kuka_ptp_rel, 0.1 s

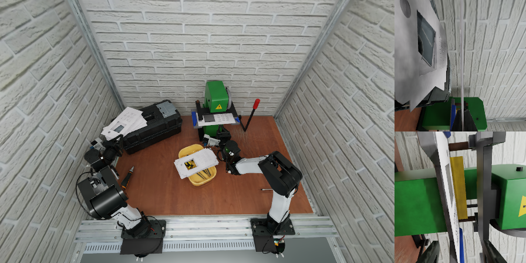R joints 36 110 50 63 27 -86, 462 -75 197, 99 14 2, -1 -9 100, 45. L joints 39 94 37 58 53 -91, 392 451 220, 97 -24 0, 0 0 100, 2. Camera -105 83 900, 62 -3 -79, -2 -100 3

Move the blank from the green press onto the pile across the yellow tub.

R: PTP_REL {A1 -0.09, A2 -0.13, A3 -0.13, A4 -0.20, A5 -0.24, A6 0.07}
R: GRIP(45.7)
L: GRIP(0.0)
